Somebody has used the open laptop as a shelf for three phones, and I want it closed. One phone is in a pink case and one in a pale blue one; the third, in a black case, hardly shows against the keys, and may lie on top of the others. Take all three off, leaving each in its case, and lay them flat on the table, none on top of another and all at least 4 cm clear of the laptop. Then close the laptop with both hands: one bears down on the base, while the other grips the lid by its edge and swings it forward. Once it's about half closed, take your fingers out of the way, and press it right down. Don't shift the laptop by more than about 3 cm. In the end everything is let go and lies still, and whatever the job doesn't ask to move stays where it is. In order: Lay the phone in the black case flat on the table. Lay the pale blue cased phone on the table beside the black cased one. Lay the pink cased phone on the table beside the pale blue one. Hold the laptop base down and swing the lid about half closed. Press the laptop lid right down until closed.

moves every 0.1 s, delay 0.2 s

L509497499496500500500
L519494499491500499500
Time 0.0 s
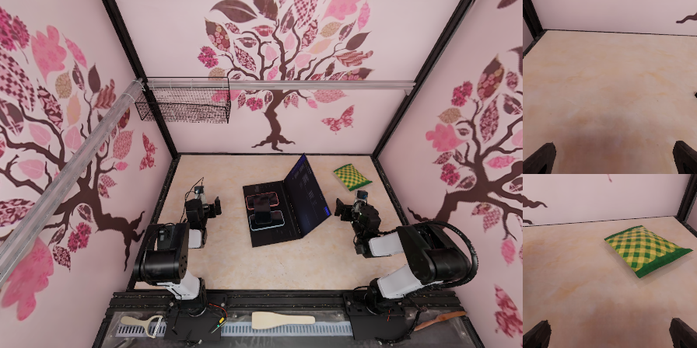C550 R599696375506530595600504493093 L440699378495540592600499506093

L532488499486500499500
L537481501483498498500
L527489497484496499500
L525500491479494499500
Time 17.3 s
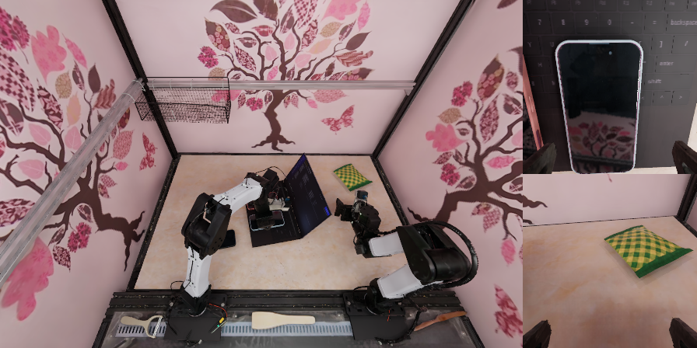C550 R599696375506530595600504493093 L505704358515599500517497401092

L503502507503499502500
L503503506502499503500
L503502505502499502500
L502501504
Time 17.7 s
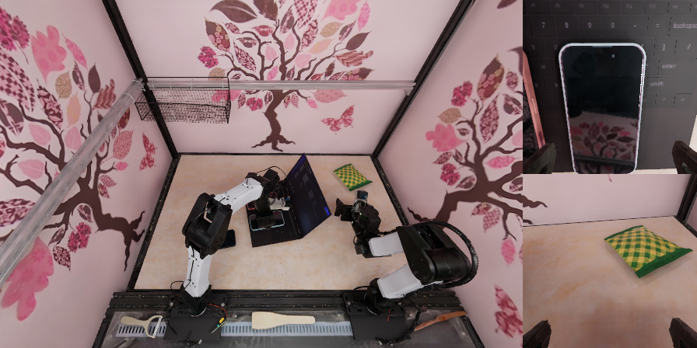C550 R599696375506530595600504493093 L506704358515599501517498401092

hold
hold
hold
hold
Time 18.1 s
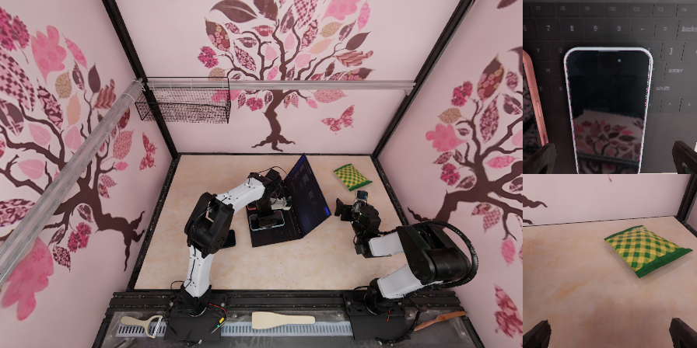C550 R599696375506530595600504493093 L506705359513599502518500402092

hold
L500507502
L501514503
L501518503500501500500
L499520501
L498518499
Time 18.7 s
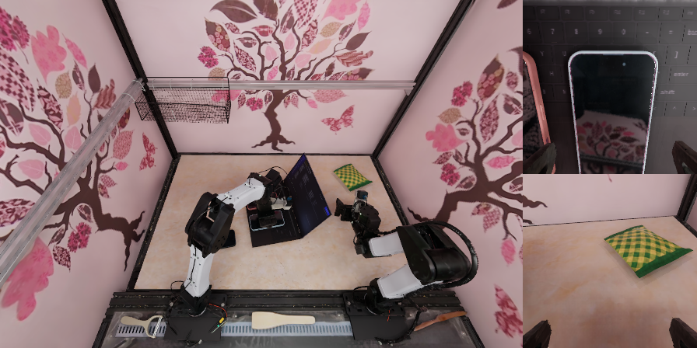C550 R599696375506530595600504493093 L507706360514599503518501402092

L496517498
L496516498
L496516497
L496516496498502501500
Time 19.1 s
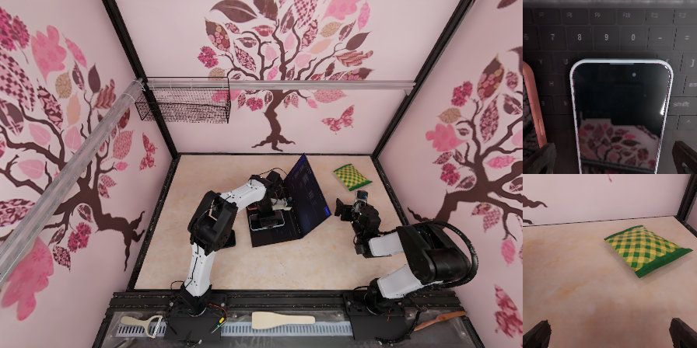C550 R599696375506530595600504493093 L508710362514599504518501402092

L496515496498502501500
L495512495498502501500
L495509495498502501500
L495508494498502501500
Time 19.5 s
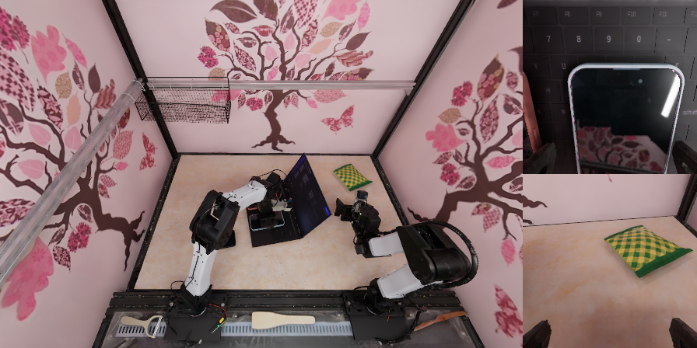C550 R599696375506530595600504493093 L508712362515599504517502402092

L496507493498502501500
L496507493498502501500
L496506494
L498503497
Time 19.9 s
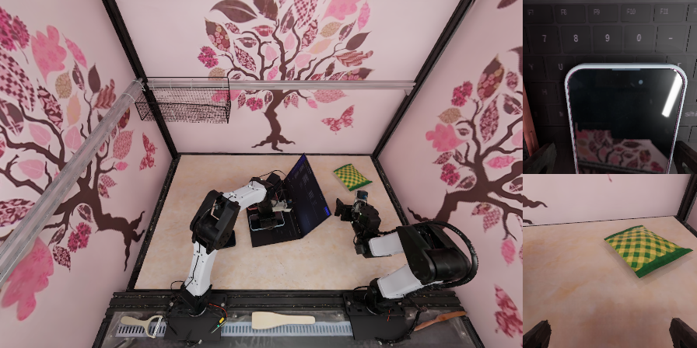C550 R599696375506530595600504493093 L508713362514599504517501401092

hold
L500500499499500500463
L500500499499500500463
L500501499499500500480
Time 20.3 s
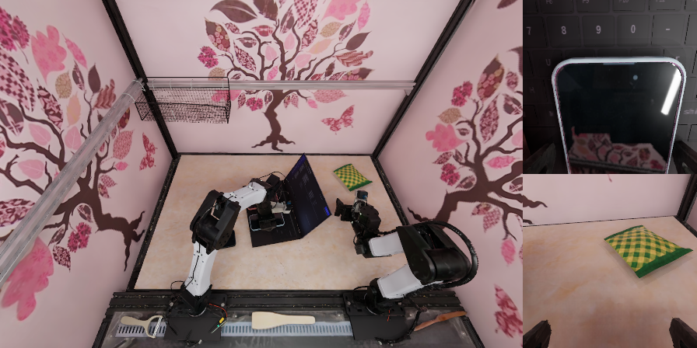C550 R599696375506530595600504493093 L507714361514599503516500401083

L500500499499500500482
L500500499499500500482
L500500499499500500482
L500488499
L500476499
L489469497
L481463498
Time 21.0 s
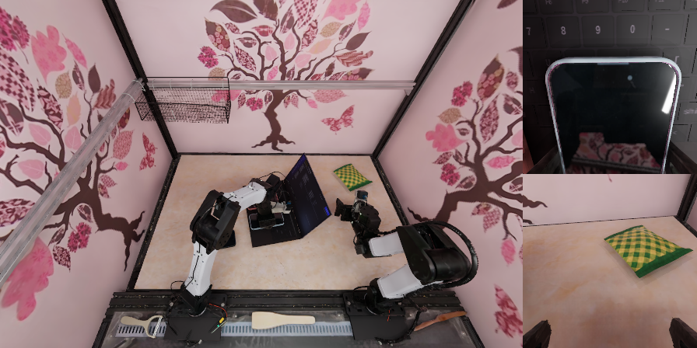C550 R599696375506530595600504493093 L507714361513599502515500401074

L483466500502499498490
L490468501504499497490
L498475500504500497490
L501481500503501497490
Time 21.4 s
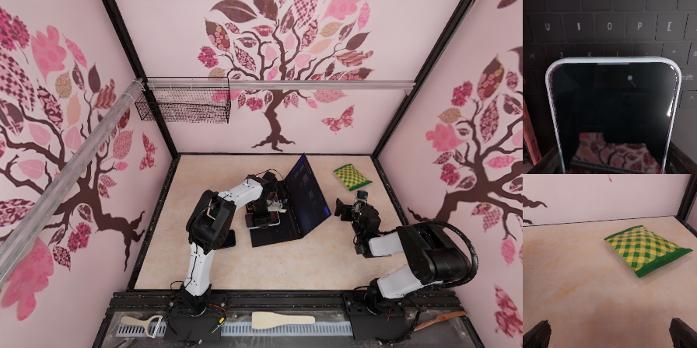C550 R599696375506530595600504493093 L502710360511599499516497401074

L501483500503500498490
L502482500503500497490
L502484500503500497490
L502488501503500498490
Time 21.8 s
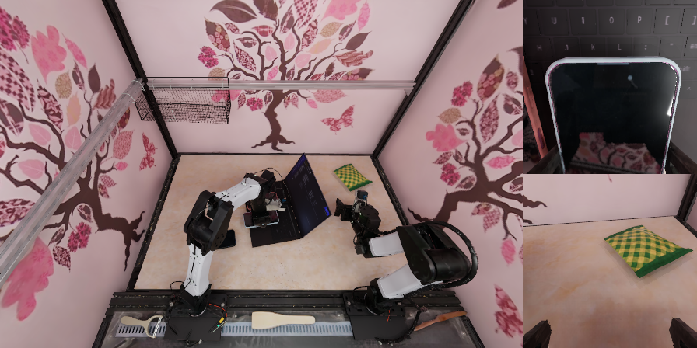C550 R599696375506530595600504493093 L501708360511599499516498401074

L502495500
hold
L500503500
L500503500
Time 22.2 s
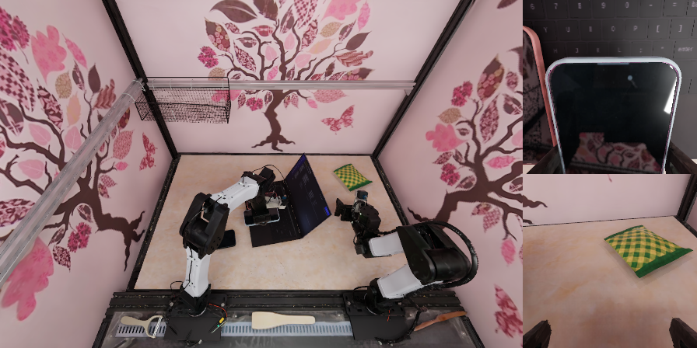C550 R599696375506530595600504493093 L501704360514599503516500401074

L500503500
L500503500
L500502500
L500502500
L500502500
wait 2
L486501501
L471501502
L459499503
L453492507
L458487509504501498490
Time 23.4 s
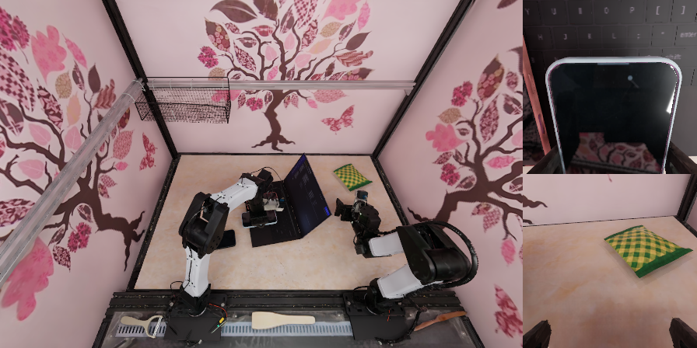C550 R599696375506530595600504493093 L497707359512599499516497401074

L461487507504503497490
L461490505503504498490
L461492504502503498490
L460492503502503498490
